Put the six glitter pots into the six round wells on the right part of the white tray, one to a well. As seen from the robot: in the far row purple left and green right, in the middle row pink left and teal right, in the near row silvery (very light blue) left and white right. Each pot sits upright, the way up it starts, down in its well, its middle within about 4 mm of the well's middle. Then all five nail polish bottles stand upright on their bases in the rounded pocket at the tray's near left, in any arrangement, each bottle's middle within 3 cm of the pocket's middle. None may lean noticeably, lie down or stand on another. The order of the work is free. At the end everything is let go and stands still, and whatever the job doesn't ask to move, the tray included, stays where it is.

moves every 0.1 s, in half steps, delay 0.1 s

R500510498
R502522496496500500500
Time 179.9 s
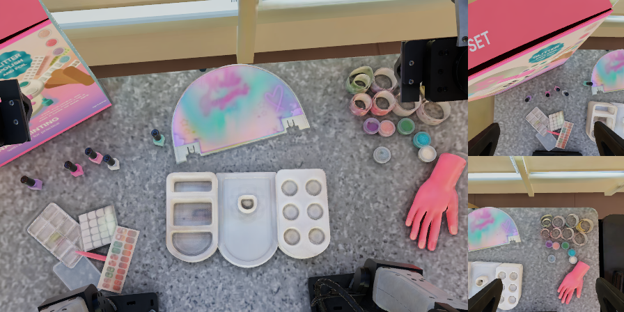C576 R563628311497588547600499508094 L425626295496589546599499511094

R505544492492500499500
R507554489490500499500
R509568487490500499500
R511570485490500497500
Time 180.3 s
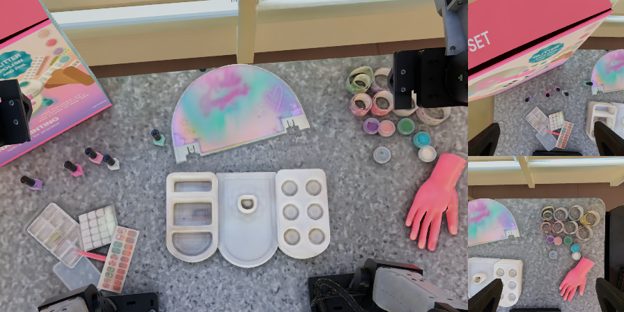C576 R564637310496592540600501507094 L425626295496589546599499511094

R509556487494498495500
R511554489494498495485
R513560489493498493484
R515570485489498493491
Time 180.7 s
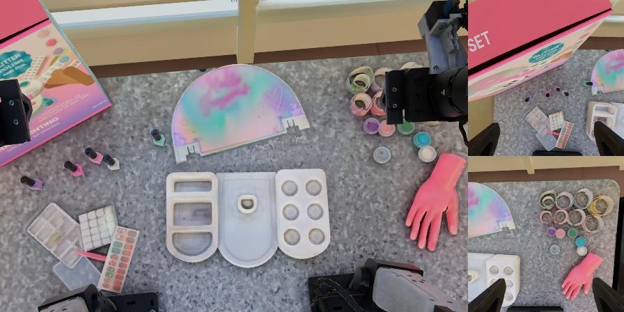C576 R564650307496595531600503506083 L425626295496589546599499511094

R516576483487496493481
R517578485484496495481
R517582487482498494490
R517586489480498494494
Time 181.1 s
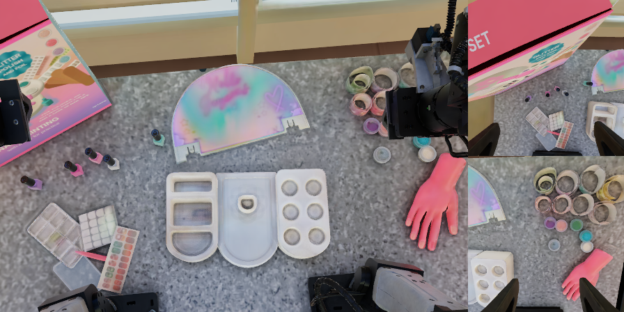C576 R566662304496597523600502506060 L425626295496589546599499511094

R515592489478496494495
R515592487478496494500
R515586487480496494500
R513578489484498495500
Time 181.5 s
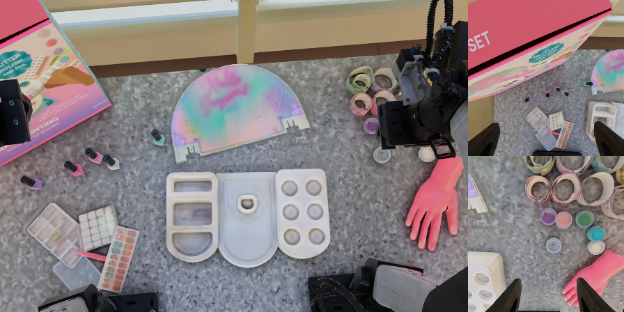C576 R567677302497599511600502506056 L425626295496589546599499511094

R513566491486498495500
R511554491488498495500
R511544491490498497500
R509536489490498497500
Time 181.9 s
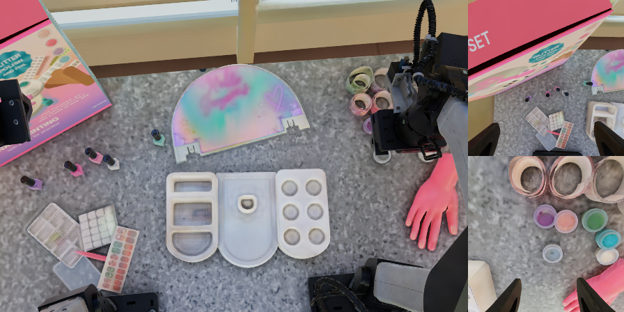C576 R568687302498600506600501506056 L425626295496589546599499511094

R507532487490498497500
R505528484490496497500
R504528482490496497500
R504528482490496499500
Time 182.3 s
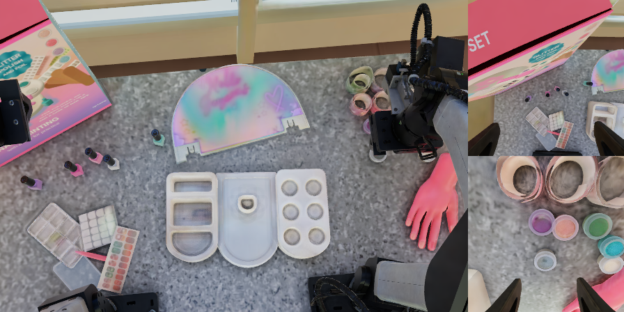C576 R568690303499600505600501506056 L425626295496589546599499511094

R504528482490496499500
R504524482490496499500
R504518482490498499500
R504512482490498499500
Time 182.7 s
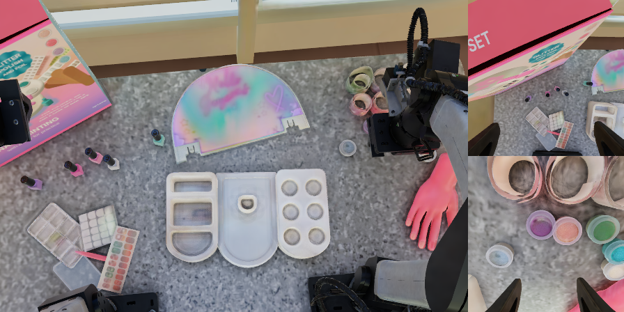C576 R569693303499600504600501506056 L425626295496589546599499511094

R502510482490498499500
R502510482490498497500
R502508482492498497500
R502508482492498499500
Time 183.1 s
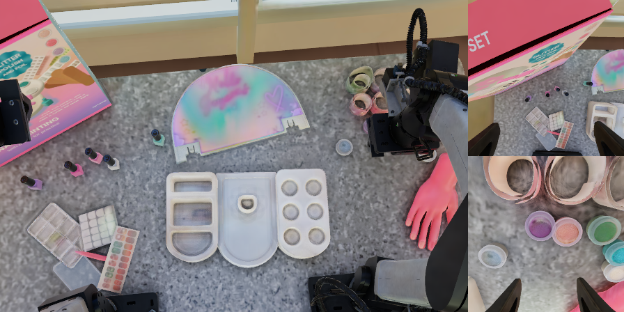C576 R569694303499600503600500506056 L425626295496589546599499511094

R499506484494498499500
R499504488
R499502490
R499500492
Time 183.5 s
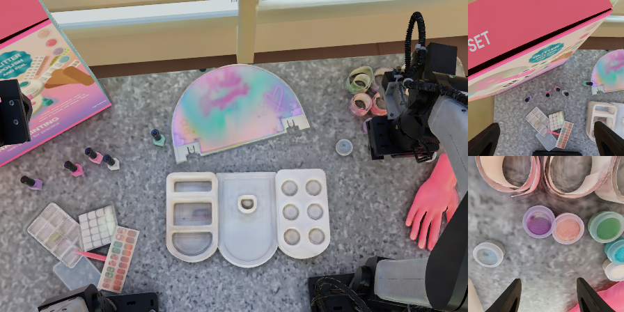C576 R569695301500600502600500507056 L425626295496589546599499511094

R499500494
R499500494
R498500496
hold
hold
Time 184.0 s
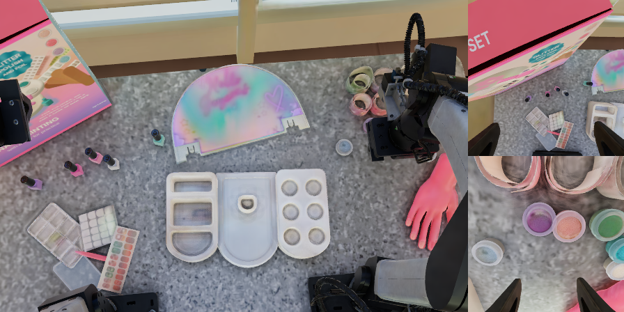C576 R569695301500600501600500507056 L425626295496589546599499511094

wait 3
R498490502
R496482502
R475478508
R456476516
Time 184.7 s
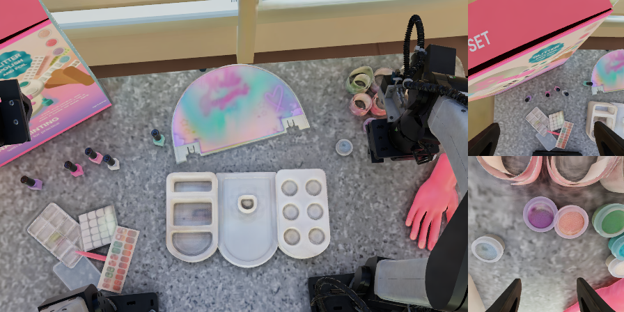C576 R569695299499600499600501508056 L425626295496589546599499511094

R433478528
R427480536508506499500
R439482537508510499500
R453498534506512501500
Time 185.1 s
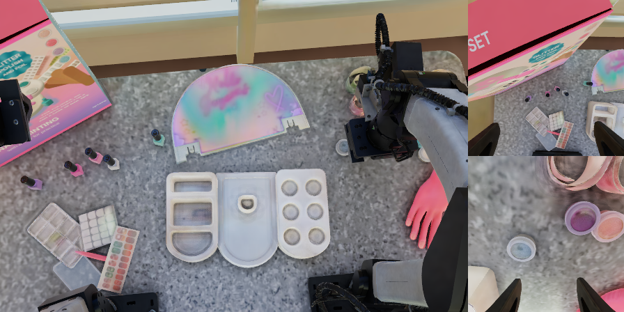C576 R559694300500600498599500512056 L425626295496589546599499511094

R465510529506512501500
R471514528506510501500
R479514530510508501500
R487518529512508501500
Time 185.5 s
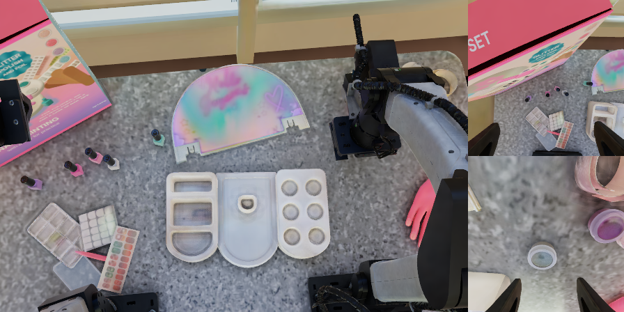C576 R554696301500600495599500510056 L425626295496589546599499511094

R492514527512508501500
R492516521510506501500
R492518521508506501500
R492520519508504501500
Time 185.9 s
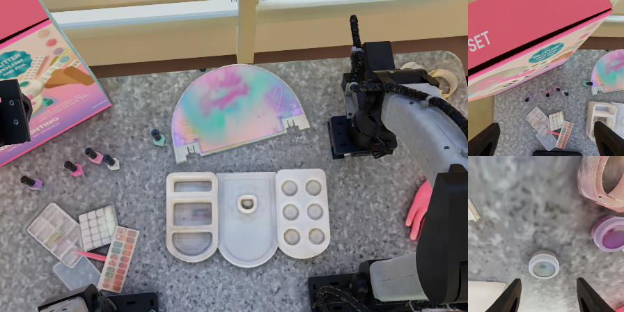C576 R553698302500600497600500509056 L425626295496589546599499511094

R492518519508504501500
R492516519508504501500
R492510521508504501500
R492508521508504501500
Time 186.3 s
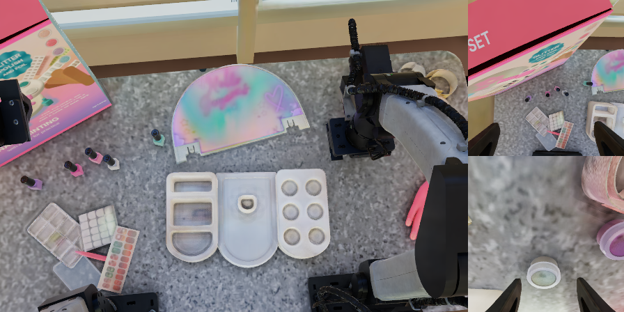C576 R553701302500600497600500509056 L425626295496589546599499511094

R492504519508504501500
R492502517508504501500
R492502517508504501500
R493502515508504501500
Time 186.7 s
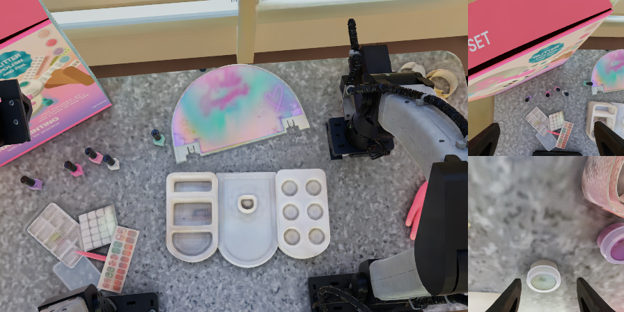C576 R553701303500600497600500509056 L425626295496589546599499511094

R495502514506504501500
R497502510
R497500506
hold
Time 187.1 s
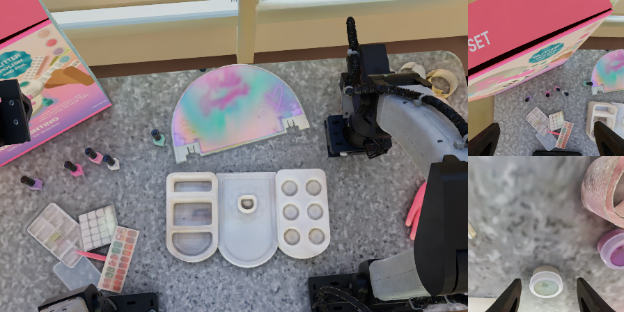C576 R552701304500600500600500507056 L425626295496589546599499511094

hold
hold
hold
R500500500500498500465
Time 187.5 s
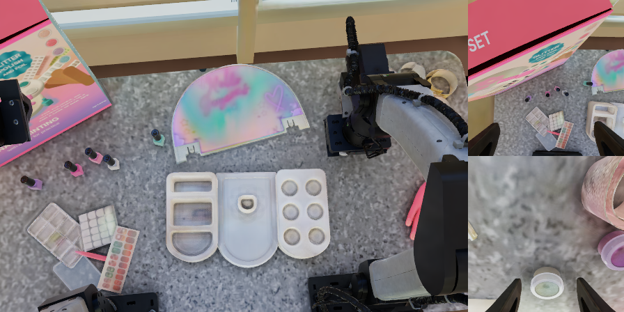C576 R552701304500600500600500506056 L425626295496589546599499511094

R500500500500498500465
R500500500500498500482
R500500500500498500495
R500500500500498500495
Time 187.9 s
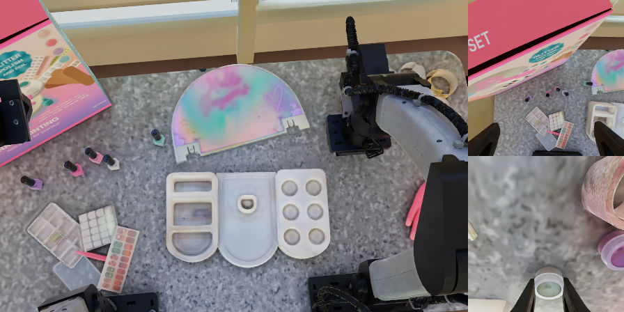C576 R552701304500600500600500506026 L425626295496589546599499511094

R500500500500498500495
R500490500500498500505 L500510498500498500500
R500478500 L498520496502494500500
R496456496502490502500 L497538492504488500500
R495432493504484502500 L495542488508484503500
R483410482508476503500 L489548489514478505500
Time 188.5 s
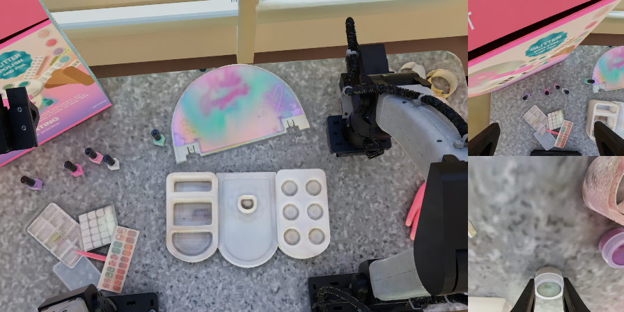C576 R552701303500600499600500508026 L426632294496590543599498513094

R474396472512470505500 L485554493515474507500
R473410463508472505500 L482546498515474507500
R469426447504470504500 L478546504517474508477
R464438435504468504500 L471548505519472508477
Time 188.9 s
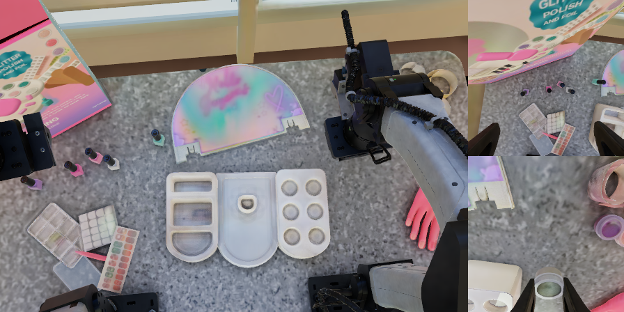C576 R549689300499600505598500520026 L425643290491589544597499523089

R456442426506466505500 L470556501519470508488
R455456414505466507500 L462556503517472508474
R456472406501466506500 L453554506519474508474
R460482406499468506500 L449552508517476508486
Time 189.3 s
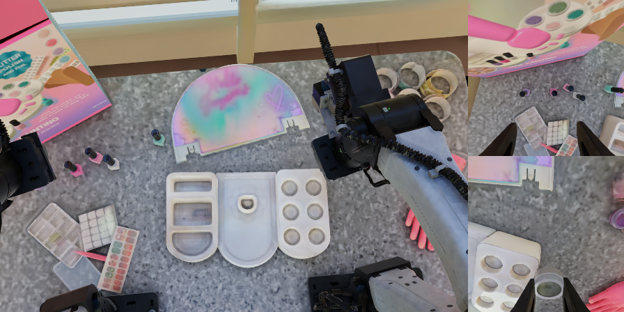C576 R542681292497599510593499537026 L423656288485588546595499533053

R458486410499470506500 L447554507515480507491
R456490412501472506500 L449552508515486507491
R456494410501474506500 L451552508515490507495
R461504416501480506500 L457548510513496507500
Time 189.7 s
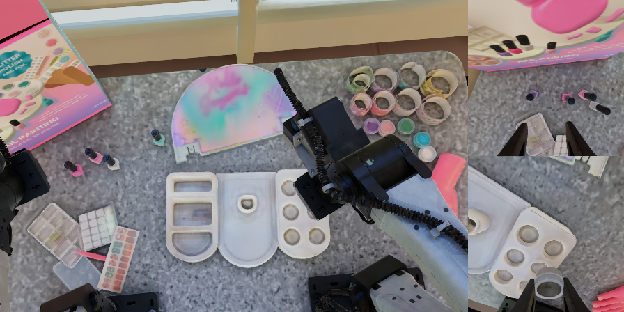C576 R533680279493599512582499557026 L416669286479587545590499543038

R472512429502488504500 L466538517513502507500
R479516444500494504500 L474530520514506505500
R484514458502498504500 L480526520512506503500
R486508475506500505500 L484522517510506503500
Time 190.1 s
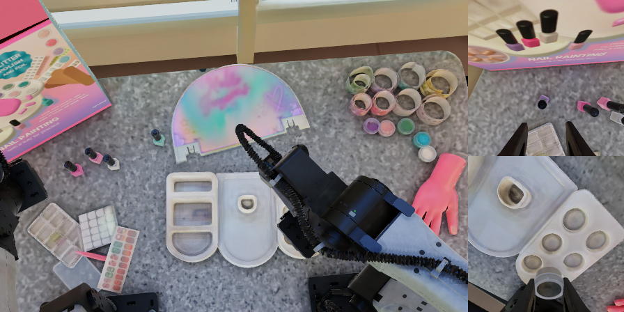C576 R527682266490599509574501568026 L411678285476586546589501546038

R491508487508502505500 L488516517510506503500
R494510497508504505500 L493514513508506501500
R496512504507504507500 L495514512508504501500
R493510505507502507500 L497514512506504501500
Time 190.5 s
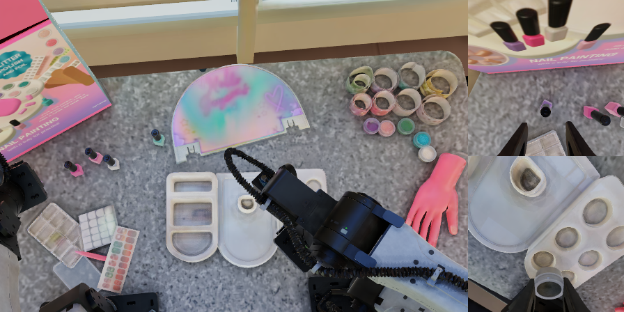C576 R526685262491599508572500570026 L409681286475585547589501545038

R492510505509500507500 L497514510506504501500
R490508505509500507500 L497514510506504499500
R492506505509500507500 L497510508506504499500
R493500509507502509500 L497506508504504498500
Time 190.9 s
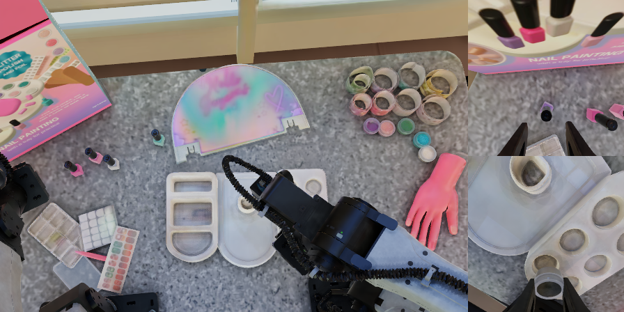C576 R526688261491599508570500571026 L409684286475584548589501545038

R495496510507504509500 L499502508504504500500
R495494510507504507500 L501500508
R495494508507504507500 L501500508
R497494510505504507500 L501500506
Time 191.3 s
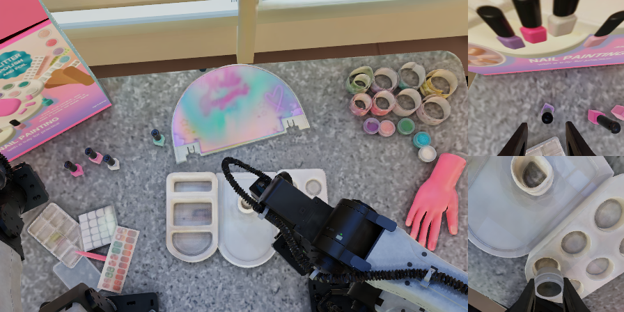C576 R526689262491599509570500571026 L408684287475584548589501545038

R497494508505504507500 L502500504
R497494508506504505500 L502500502
R497496506 L502500502
R500500504
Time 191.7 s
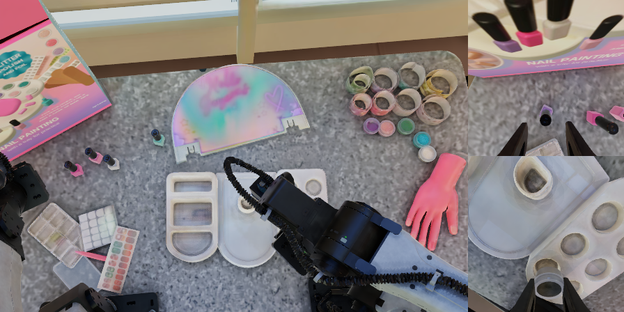C576 R525688262488599511570500571026 L409684287476583550590500543038

hold
hold
hold
hold
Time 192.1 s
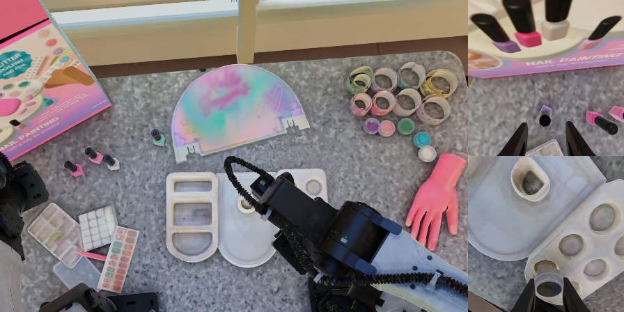C576 R525688263488599512571500570026 L409684287476583550590500543038

R496504496 L498504500
R495510493 L498510500
R497512494 L496512500
R497510494 L496512502
R498508496 L496512504
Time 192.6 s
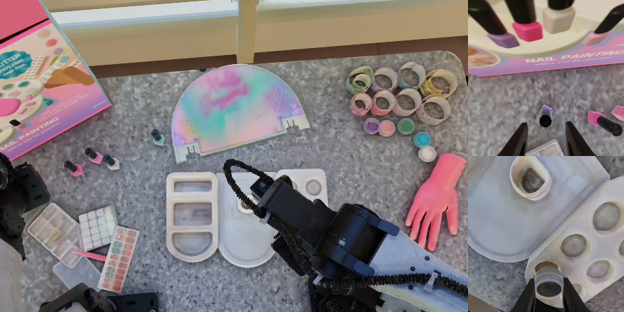C576 R525689262488599512572500570026 L409686287477584549590500544038

R498508496 L498512504
R500506496 L498514504
R500506496 L498512504
R500504496 L495510506
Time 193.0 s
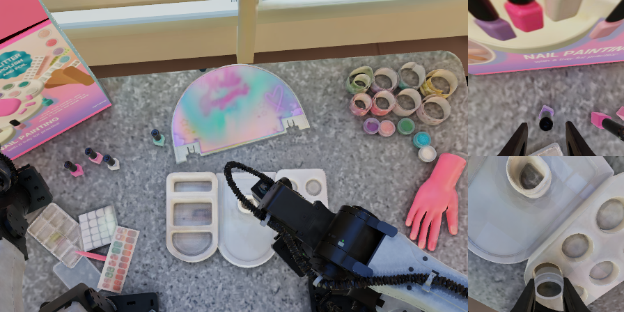C576 R525691262489599512572500569026 L409689287477584549590500544038

R500506496 L497508506
R500506496 L495506506
R500508496 L498504504
R500506496 L498502504
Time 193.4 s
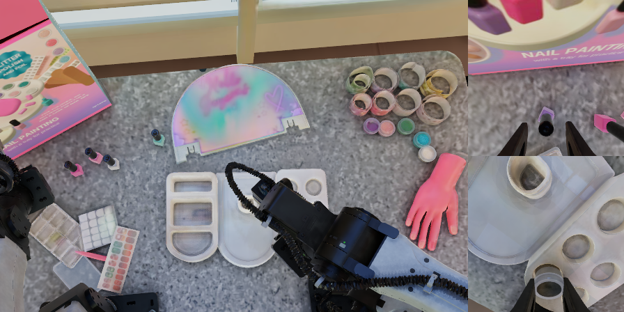C576 R525691262488598513572500569026 L409691287477584549590500544038

R500504496
R500502496
R500502496
R500502496
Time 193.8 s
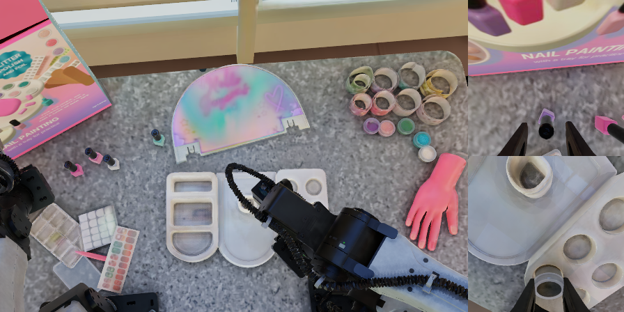C576 R525691262488598513572500570026 L408691287476583550590500544038

hold
hold
hold
hold
R500502500498500500514 L500500500500500500471
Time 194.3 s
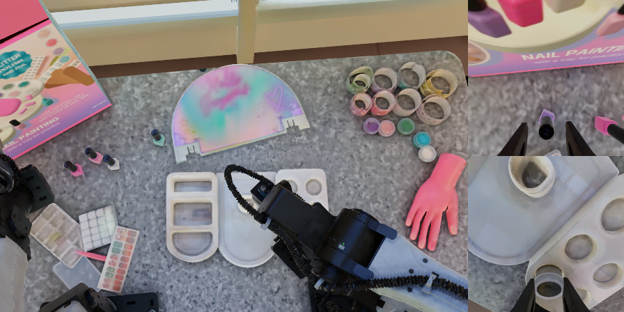C576 R525691261488598513571500570026 L408691288476583550590500543038

R500502498498500500511 L500500500500500498471
R500502498498500500506 L500500500500500498485
hold
hold
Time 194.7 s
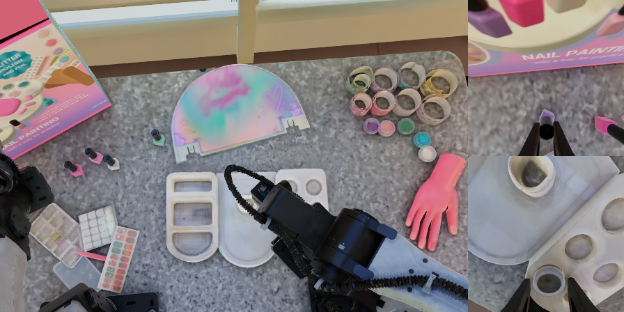C576 R525692261488598513571500570037 L408691288476583550590499543014

hold
R500490500 L502488500500500500505
R500482500 L502476500
R505466508498502500500 L508452501
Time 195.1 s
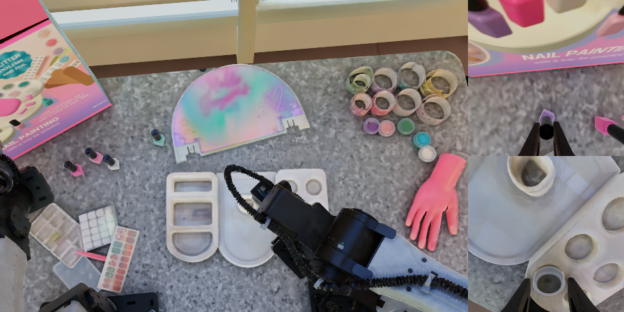C576 R525692261488599512571500570037 L408691288477583550590499543014

R507450517500504502500 L512428501
R521446530498506502500 L527410508
R533454535496506500500 L545408510
R540466530494502499500 L554426503
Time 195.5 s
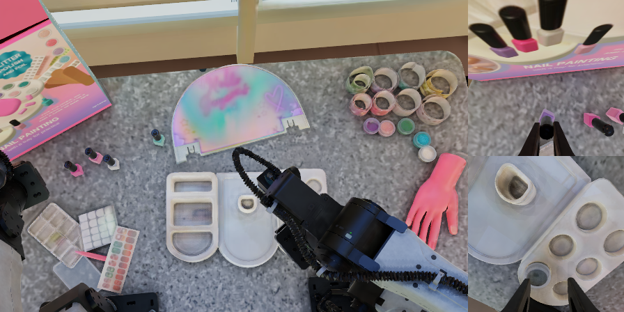C576 R528687266489598514576499564037 L411682289478582552591499541014

R544472528494500499500 L557442495494490499500
R548476528494498499500 L559448491494484501500
R553476535494500501500 L565448494494484501500
R534478523496494502500 L539454491498480504500
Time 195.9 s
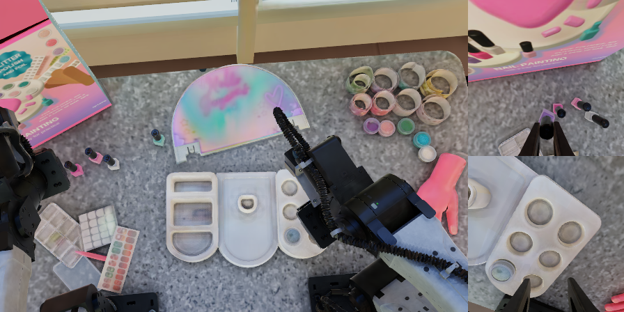C576 R537685272493599513583499556037 L423675292482583552593497536014

R532480525496494504500 L535458489499478506500
R536480529496494504500 L543462486499478506500
R551480541494502503500 L561456489501482506500
R533480531 L537458491503480506500
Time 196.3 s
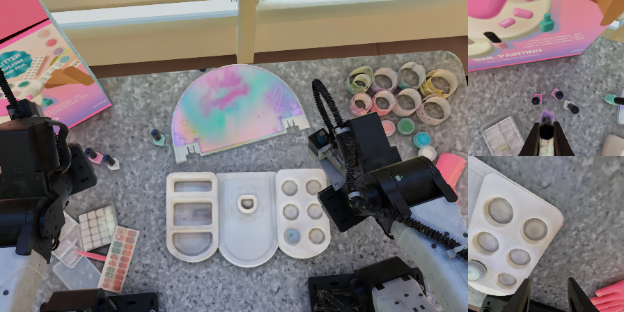C576 R546685277495599510586499551037 L435671292483585550593497537014

R531482531498496504509 L531466485503478508500
R537482537500500504509 L540474477501478508500
R550482549500506504505 L558472475501482508500
R534482541 L536470483503480508500
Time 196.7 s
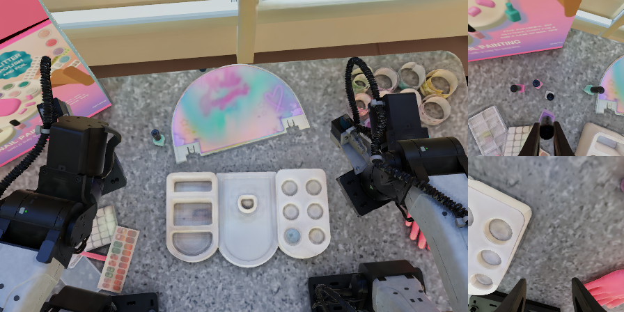C576 R554685281497600506589500545045 L446669290483585549593497537014

R534484545504500504507 L526472476505476508500
R540484550504504502507 L531474467507476511500
R553486561504508502500 L548474458507482511500
R538484552506504503500 L527472468507482509500
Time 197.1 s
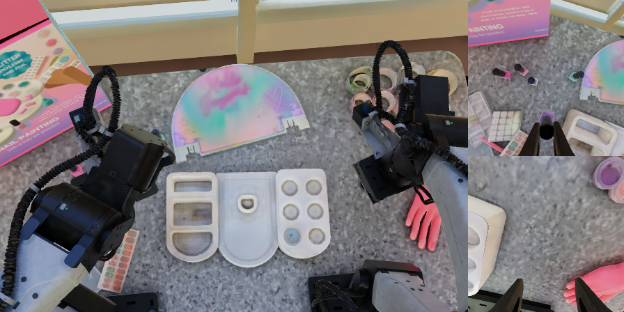C576 R561685286497600503592502539052 L458668287483586548593497538014

R542486552506504501500 L517474465509478509500
R548488552504506500500 L520476458509478511500
R561492560502510500500 L537480447509484511500
R548492548504506498500 L519478462509484511500
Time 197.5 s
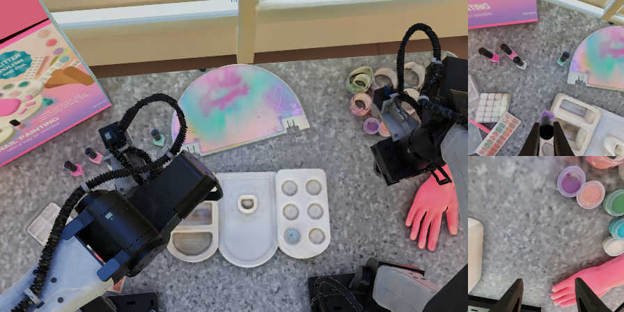C576 R569686292497600502595502532052 L468668280483586547592497539014

R548494548504504498500 L510480461511480511500
R552496547504506496500 L514484457513482511500
R567500556502510496500 L527490446513486511500
R552498545502506496500 L512486461513486511500
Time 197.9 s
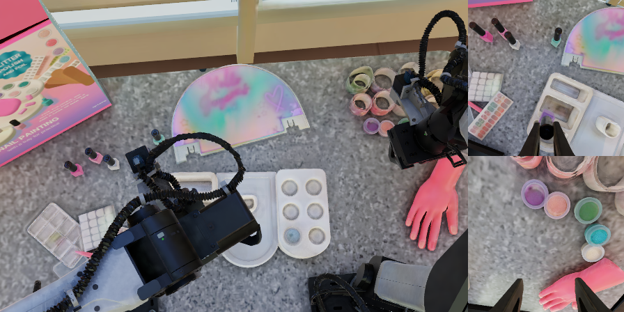C576 R576687298497600501597503525052 L476670272481587546591498541014

R548502542502504496500 L503492470513484509500
R543506536502504496500 L500498474513486509500
R545508536502506496500 L504504472513490511500
R543508534502504496500 L502504474513494511500
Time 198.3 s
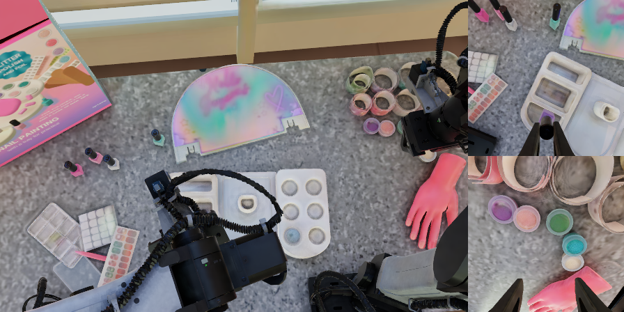C576 R583690303497600500598503520052 L482674265479587545589498545014

R537502531502502496500 L496500482513494509500
R530504527502502496500 L489500491511494509500
R522504520 L482504496511494511500
R519506516 L480506500509496511500
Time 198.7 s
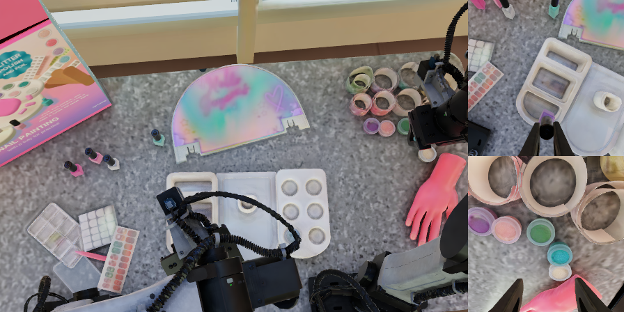C576 R586692306498600499599503517052 L485676262479586546589497546014

R519506516502502496500 L480508500509498511500
R517508514 L482508500509500511500
R517510514 L484510501509500511500
R515510511 L484508501509502511500
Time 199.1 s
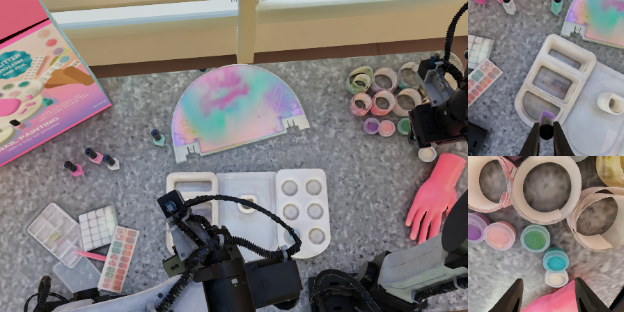C576 R587694307498600500599502516052 L485679261478586546588497548014

R513506507 L482502502509502511500
R512502505 L482496502509502511500
R510500503 L480492502509500511500
R510500501 L480492502509500513500
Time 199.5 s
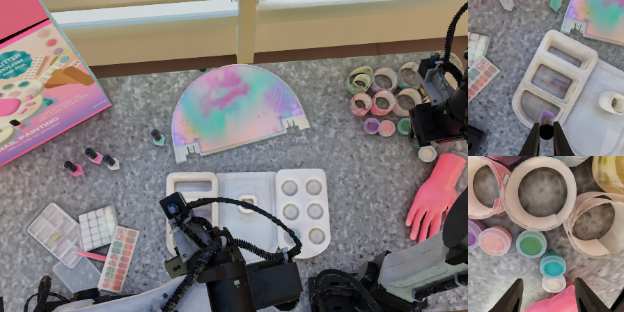C576 R588695308499600501599501516052 L485681261478586546588497548014

R510500501 L478492502509500513500
R508500503 L478492502509502513500
R506498505 L478490504507502513500
R503496506 L477490506507500513500
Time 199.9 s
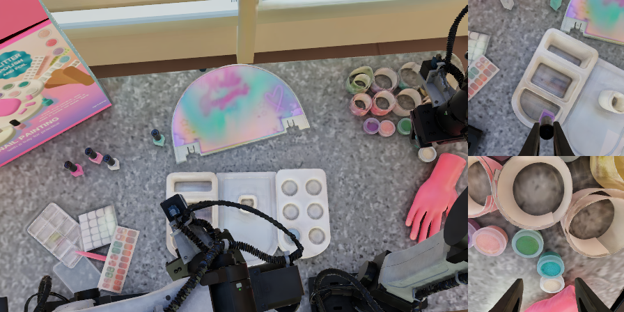C576 R589696307499600500599501515052 L485681261478586547588497548014

R503494506 L481490506505500510500
R502494504 L486494503503500506500
L492496501
hold
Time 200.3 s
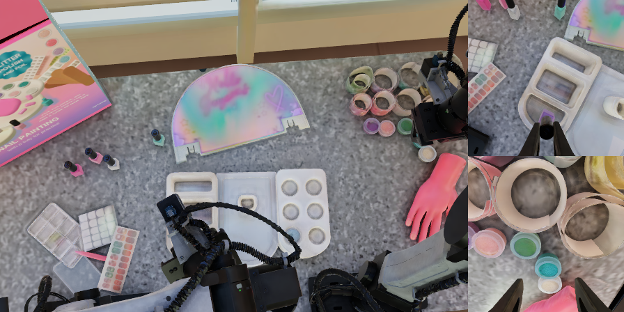C576 R589695308499600500599500515052 L483680261474583549588499548014

hold
hold
hold
R498504498 L506512499500504498500
R498508498 L510524497500506498500
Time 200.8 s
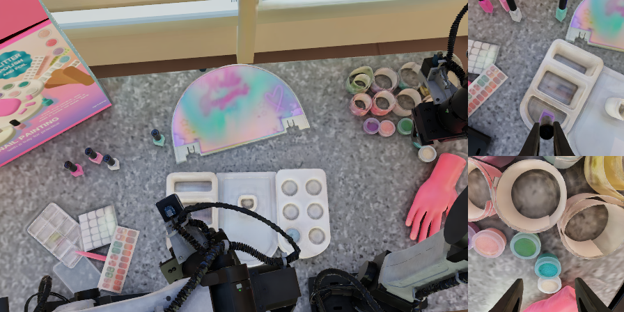C576 R589695308500600501599500516052 L482680261473583549588500548014

R498512496 L514532499500506498500
R498516498 L522532504501504494500
R498520498 L527526508501502492500
R498526498 L531518511501502492500
